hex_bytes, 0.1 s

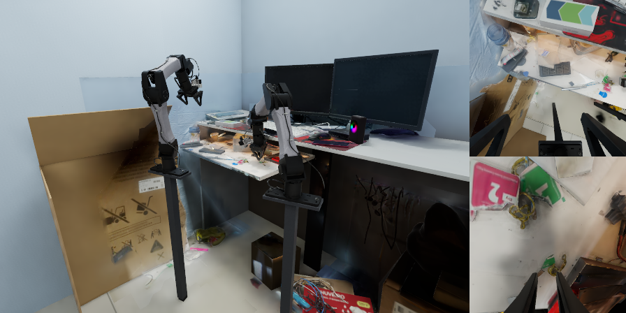R 127 414 1261, 8 98 19, 46 -21 86, 26. L -235 133 1397, 22 88 43, 87 3 -50, 92. Camera 450, -1 31 95, 100 2 0

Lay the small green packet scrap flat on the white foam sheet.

8008008007F9806805B87800800800800800800000
